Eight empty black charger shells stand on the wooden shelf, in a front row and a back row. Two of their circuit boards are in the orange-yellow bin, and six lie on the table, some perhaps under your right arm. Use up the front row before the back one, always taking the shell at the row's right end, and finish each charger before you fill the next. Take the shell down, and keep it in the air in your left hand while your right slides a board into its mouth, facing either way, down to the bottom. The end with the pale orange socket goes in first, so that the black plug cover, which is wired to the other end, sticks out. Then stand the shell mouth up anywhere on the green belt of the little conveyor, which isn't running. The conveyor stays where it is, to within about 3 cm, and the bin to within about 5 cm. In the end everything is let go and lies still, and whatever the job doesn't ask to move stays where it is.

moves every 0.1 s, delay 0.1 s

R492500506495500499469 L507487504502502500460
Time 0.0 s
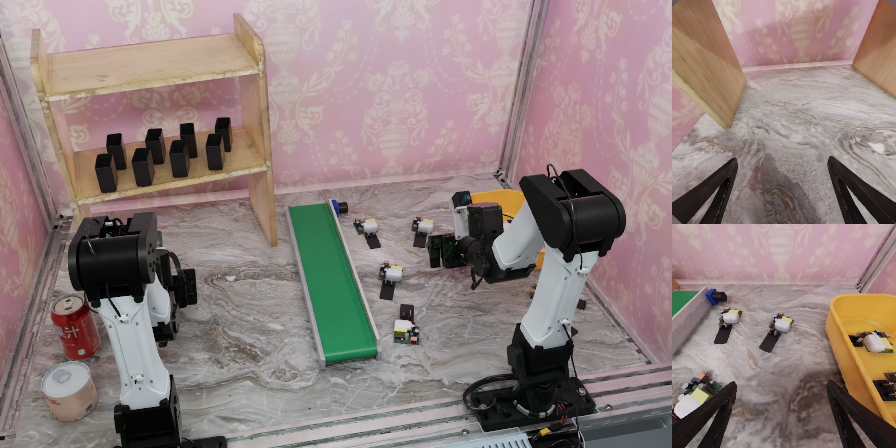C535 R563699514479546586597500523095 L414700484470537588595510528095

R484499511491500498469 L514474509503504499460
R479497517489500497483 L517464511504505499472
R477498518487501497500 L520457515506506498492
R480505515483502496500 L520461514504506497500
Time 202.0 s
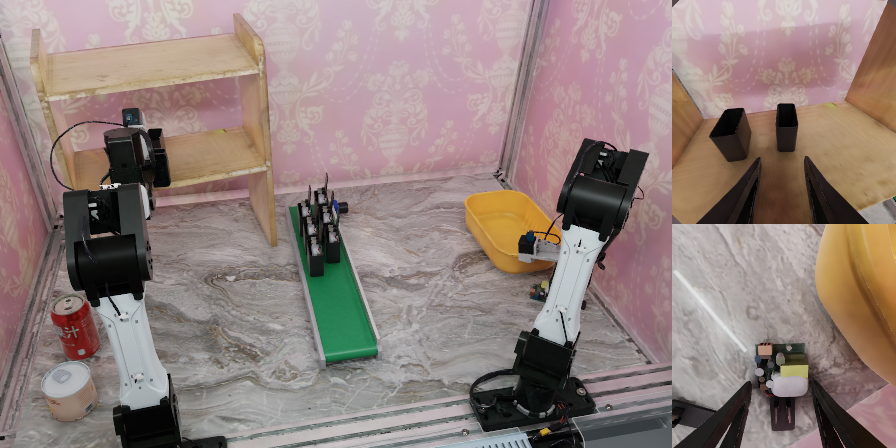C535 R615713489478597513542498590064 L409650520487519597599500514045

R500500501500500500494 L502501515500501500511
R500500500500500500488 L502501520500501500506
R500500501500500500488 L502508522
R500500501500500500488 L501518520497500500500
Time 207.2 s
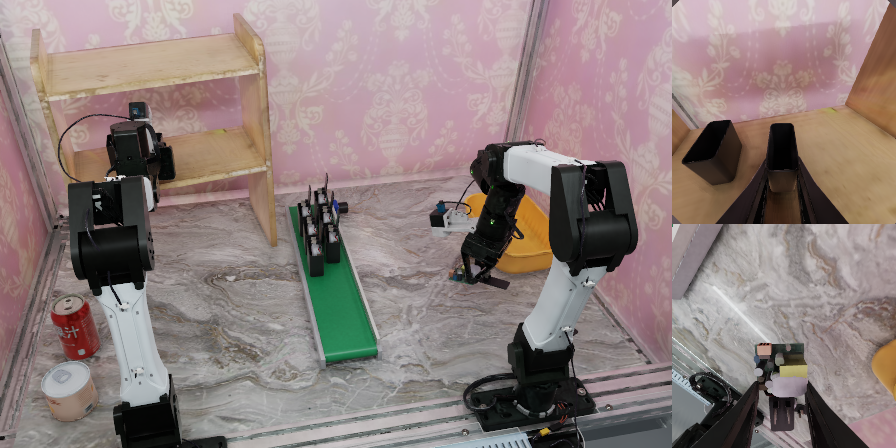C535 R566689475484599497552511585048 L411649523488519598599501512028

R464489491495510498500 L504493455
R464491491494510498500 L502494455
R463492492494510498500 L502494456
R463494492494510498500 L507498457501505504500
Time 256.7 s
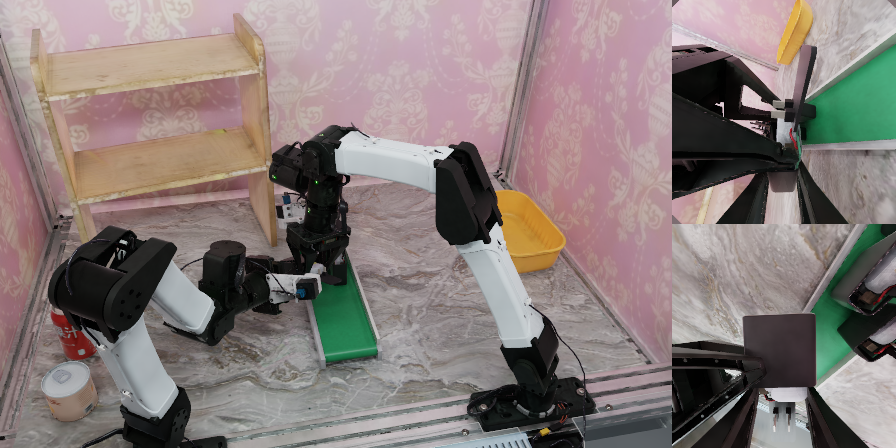C535 R493684470487598488576518562048 L485684473561524576513591461028

hold
hold
R500500500501500500514
R500500500501500500507
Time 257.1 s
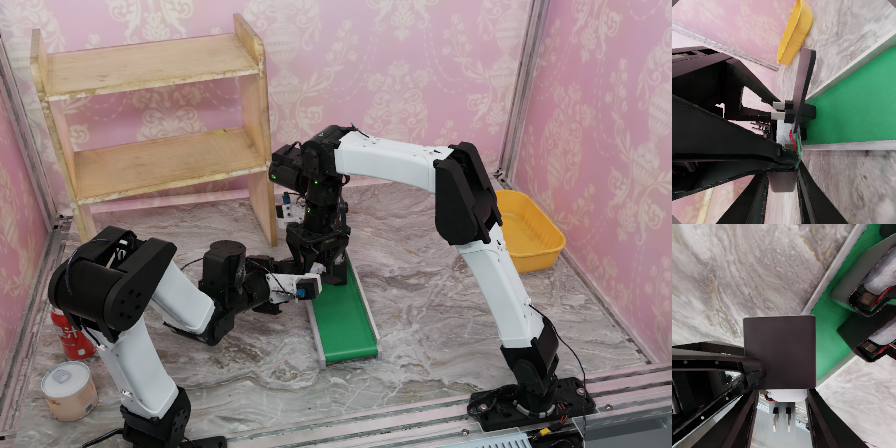C535 R493684470488599489577516562055 L485685473560524576513591461028

hold
R498500499
hold
hold
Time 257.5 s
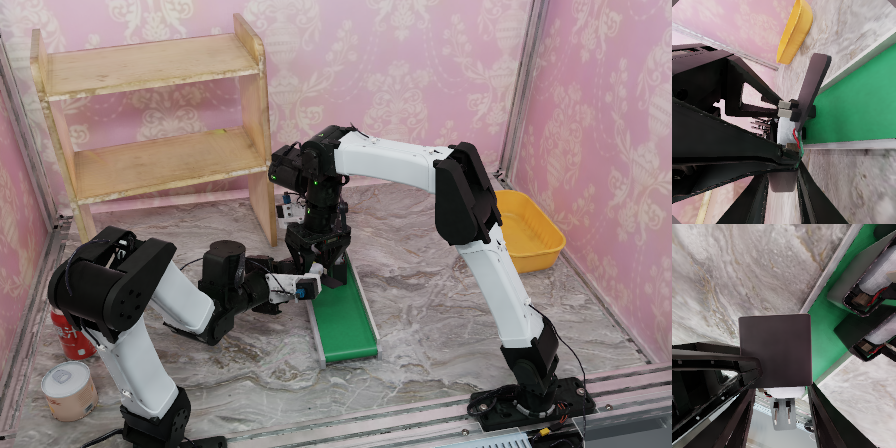C535 R493684470488599489577516562055 L485685473560524576513591461028

hold
R501498498500500502500
R503496497501500503500
R504493496502500504500
R505488496504500505500 L501498500
R506484496504500505500
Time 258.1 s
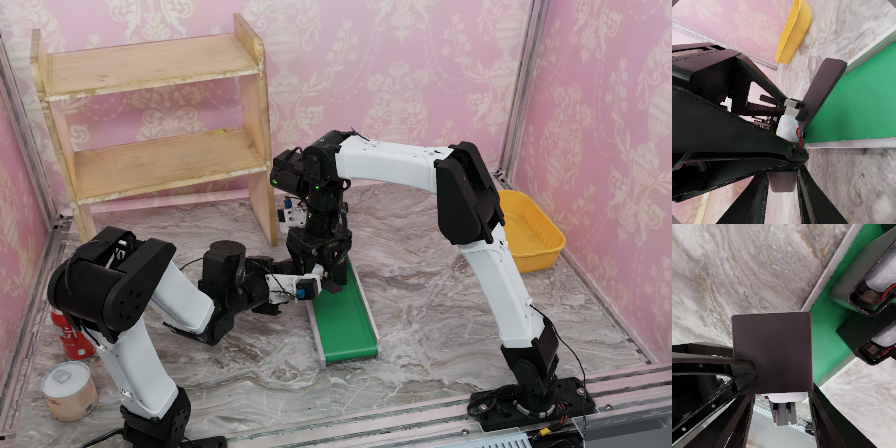C535 R494686469487599490576517562055 L485685473560524576513591461028

R507484496504500505500
R508485496504501504500
R509486496504501503500 L500502499
R508488497503501502500 L500503499
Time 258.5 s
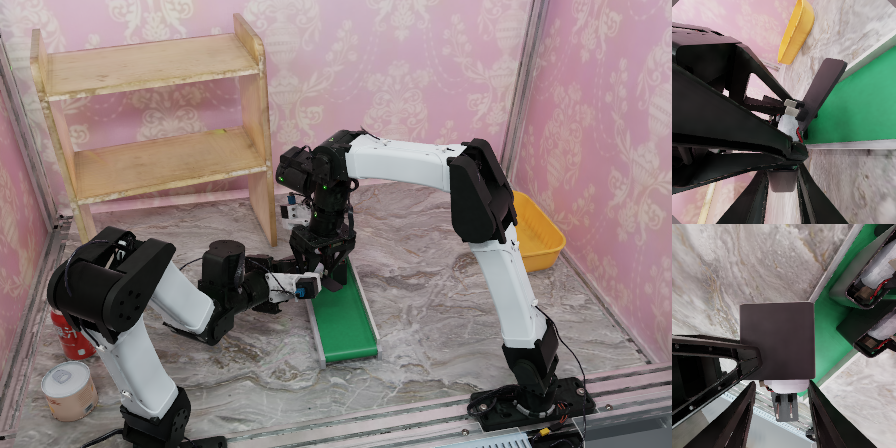C535 R495684468482598493576519563055 L485684473560524576513591461028

R506490499 L500503499
R506492500 L500502499
R506493500 L500502499
R507493499 L500502500
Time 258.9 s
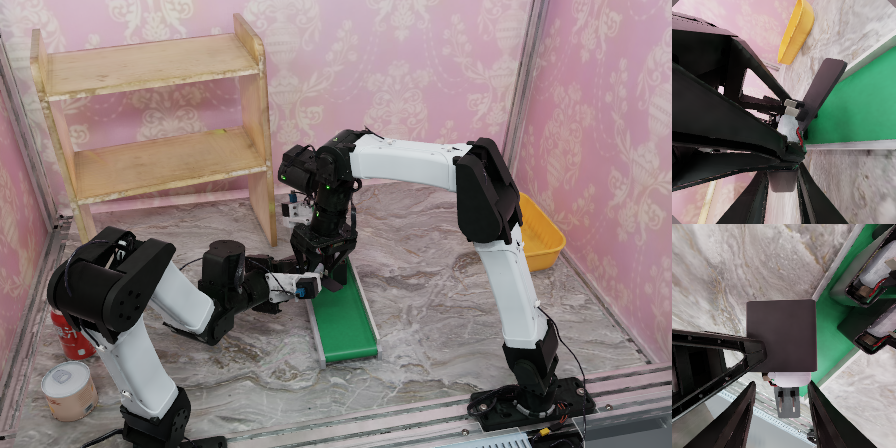C535 R494683468480598494575519563055 L485684473560524576513591461028

R507493499 L500502500
R507493499 L499502500
R506495500 L499502500
R505498500 L500502500
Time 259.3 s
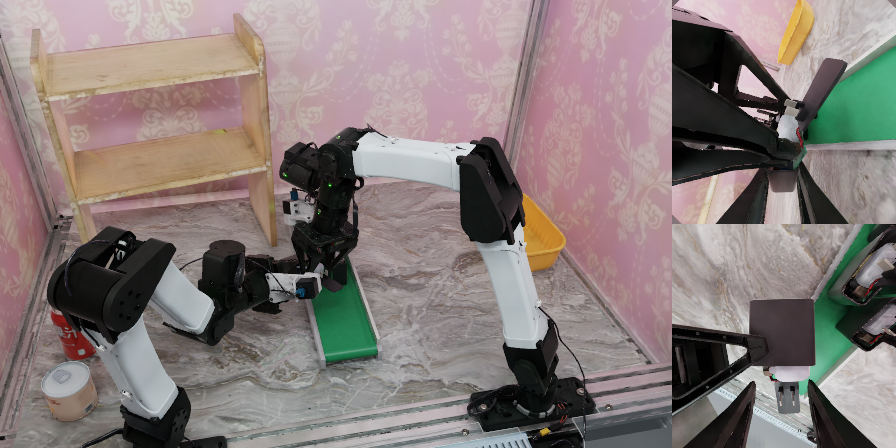C535 R495681467479598495575519563055 L485684473560524576513591461028

R504501500 L500502500
R502501500 L499502500
L499502500
L499502500
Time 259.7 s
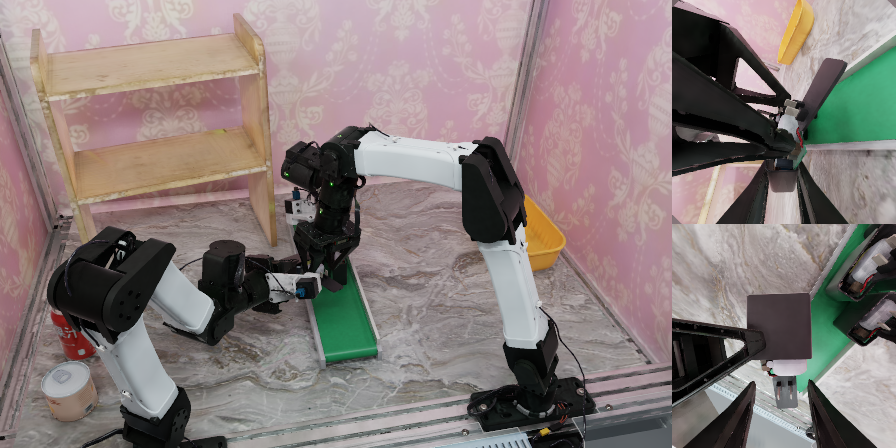C535 R496681467481598495576518563055 L485684473560524576513591461028

L500502500
L500502500
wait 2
R501487507501500500500
R503473513502500501500
R503469515
R513479521505499501500
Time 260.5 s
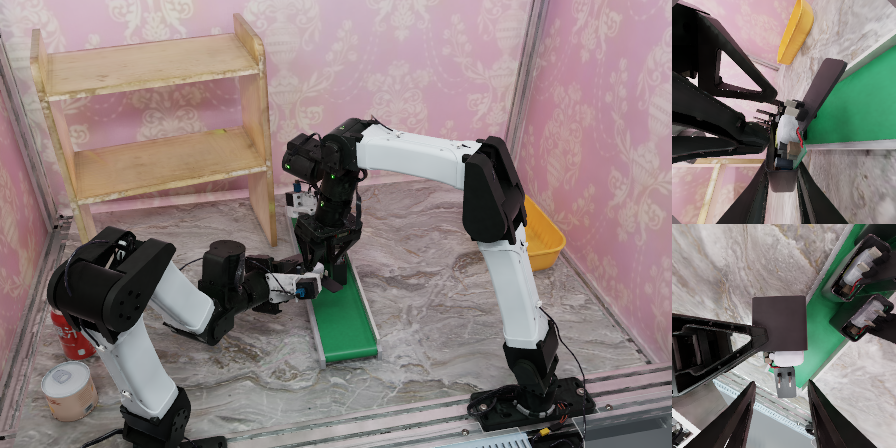C535 R496673470477597497576519562055 L485684473560524576513591461028

R526494522507499499500
R534499525510498499500 L502499499498495493500
R535494528513498502500 L505498498497490487500
R530489532516497505500 L506495498496485481500
